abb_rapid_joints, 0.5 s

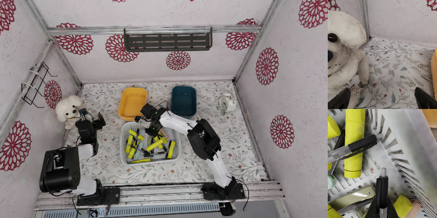R joints 46 126 99 -46 -6 -17, 328 51 47, 12 25 -96, 89 -45 -1, 12. L joints 7 87 26 45 -9 -4, 395 383 130, 91 27 -30, 29 -96 1, 92. Camera -113 1 951, 55 -3 -83, -4 -100 1
T_ROB_R: MoveAbsJ [46.2,125.8,98.8,-46.3,-6.1,-16.7], vmax, fine, tool0;
T_ROB_R: g_MoveTo 11.6;
T_ROB_L: MoveAbsJ [7.1,87.3,25.9,45.4,-9.1,-3.7], vmax, fine, tool0;
T_ROB_L: g_MoveTo 92.0;

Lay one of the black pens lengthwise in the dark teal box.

T_ROB_R: MoveAbsJ [45.1,119.7,107.3,-58.6,-5.5,-4.6], vmax, fine, tool0;
T_ROB_R: g_MoveTo 0.0;
